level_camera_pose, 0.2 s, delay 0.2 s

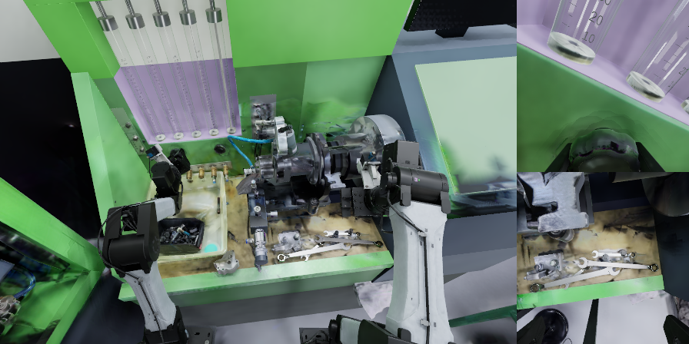R 254 525 332, 1 90 44, 100 0 -2, 95. L -336 619 639, -11 3 99, 88 -47 11, 48. Camera 830, -2 75 66, 100 3 0
R564631333501590544600500498095 L416655410489503599588453511048

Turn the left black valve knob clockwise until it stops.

L416654410489502599599500511067
